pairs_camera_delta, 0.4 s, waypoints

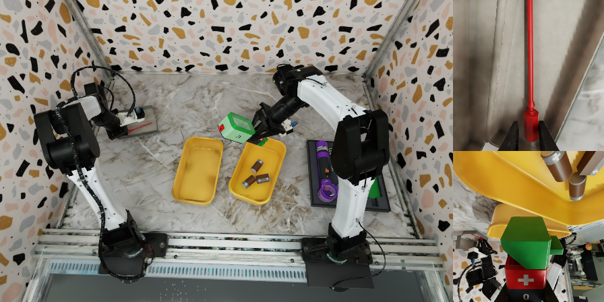R 85 -53 814, -66 56 50, 29 80 -52, 27. L -397 -77 1003, 8 23 97, 44 87 -24, 21. Camera 842, -2 -50 -87

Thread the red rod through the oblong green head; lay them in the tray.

R: position x=+1 y=-9 z=+4 rotation rx=+3.4 ry=+2.0 rz=+0.2 grip=-13 | L: position x=+2 y=+0 z=+1 rotation rx=+0.0 ry=-0.1 rz=+0.0 grip=+1
